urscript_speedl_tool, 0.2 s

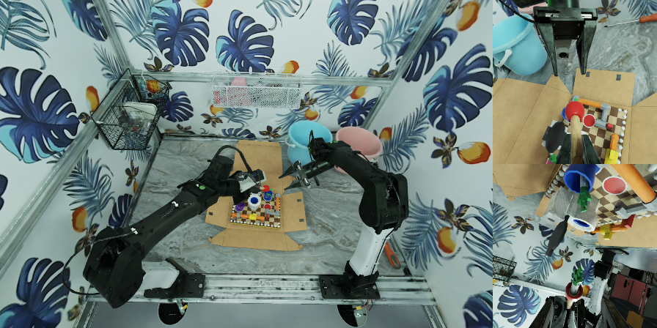R 173 665 469, -84 52 -17, 39 35 -85, 46. L 52 620 413, 78 51 36, 26 26 -93, 10. Camera 854, 2 76 64, 100 -3 0

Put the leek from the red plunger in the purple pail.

speedl(in_tool([-0.008, 0.001, 0.015, 0.06, -0.09, 0.13]), a=5) # right
rq_move(131) # right
speedl(in_tool([0.000, 0.000, 0.000, 0.00, 0.00, 0.00]), a=5) # left
rq_move(255) # left
